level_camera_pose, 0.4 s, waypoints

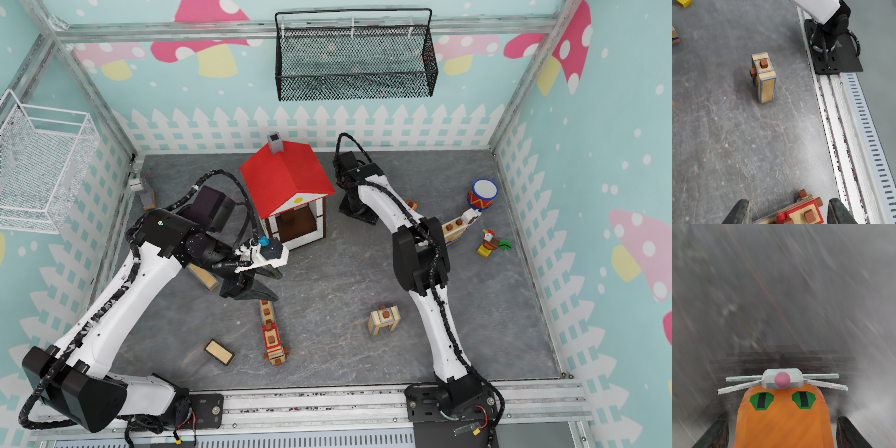R 89 970 603, 11 97 22, 91 -1 -42, 62. L -107 723 289, 74 65 -17, -9 -15 -98, 43. Camera 986, 1 86 51, 100 -2 0
R522743401511597522591499458062 L473681322574565483491485402043

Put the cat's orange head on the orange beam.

R522742401512597522591499458000 L473681322574565484492485401043
